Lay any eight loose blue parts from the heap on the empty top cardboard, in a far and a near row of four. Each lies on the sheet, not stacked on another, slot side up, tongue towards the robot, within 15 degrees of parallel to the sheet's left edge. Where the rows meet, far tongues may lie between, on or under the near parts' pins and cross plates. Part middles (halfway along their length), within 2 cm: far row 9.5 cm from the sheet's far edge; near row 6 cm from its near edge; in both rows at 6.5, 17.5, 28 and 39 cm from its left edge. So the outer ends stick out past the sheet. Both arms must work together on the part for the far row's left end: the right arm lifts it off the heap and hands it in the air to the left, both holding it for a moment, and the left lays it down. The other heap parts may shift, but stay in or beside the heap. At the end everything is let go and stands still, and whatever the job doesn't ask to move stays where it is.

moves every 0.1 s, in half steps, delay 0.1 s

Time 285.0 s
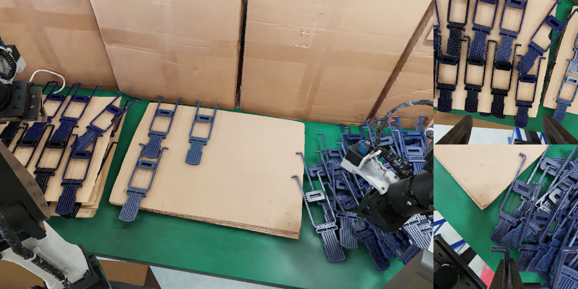C554 R566647318471593523579510560004 L402626361499594533600499505076

hold
R493502509500502500497
R486504516500506500497
R460510535498516498497
R445516556495526495497
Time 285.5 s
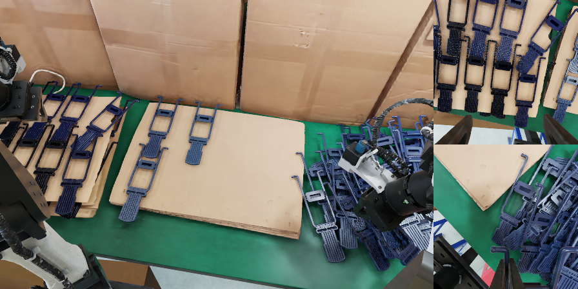C554 R564647319471593521580511560004 L402626361499594533600499505076

R425524576495538493497
R418534585493552491497
R415540592491562491497
R414546598491568491497
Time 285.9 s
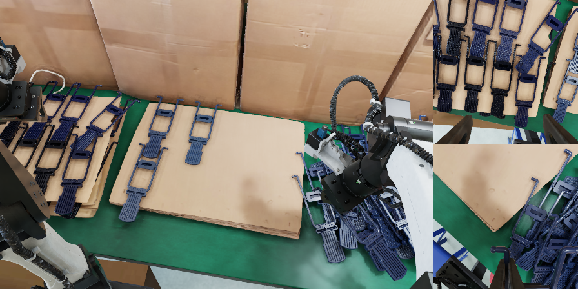C554 R549648327476595519584511553004 L402626361499594533600499505076

R415544602492570489497
R412532610498570488497
R408524613503568490497
R405526609503568490497
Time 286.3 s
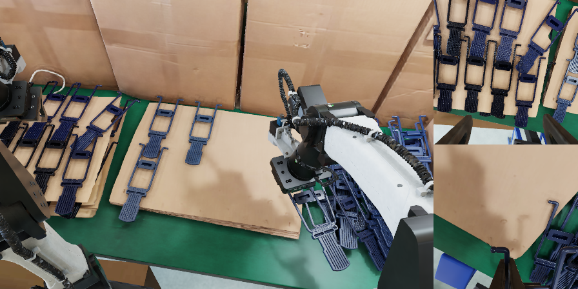C554 R532655338486598512595510531004 L402626361499594533600499505076

R403530604501566490497
R400534598498564488497
R403538589498562488497
R409544578494560489497
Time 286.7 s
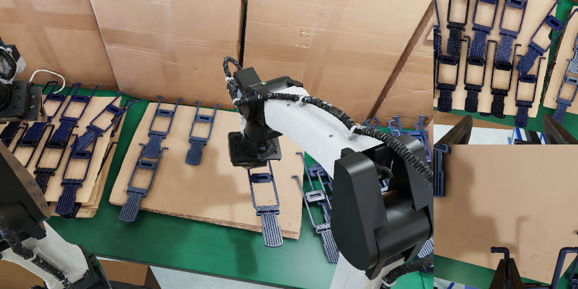C554 R513658354493599513600506505004 L402626361499594533600499505076

R442562550492548489497
R472576530492536489497
R501578510492524489497
R508570511499516492497
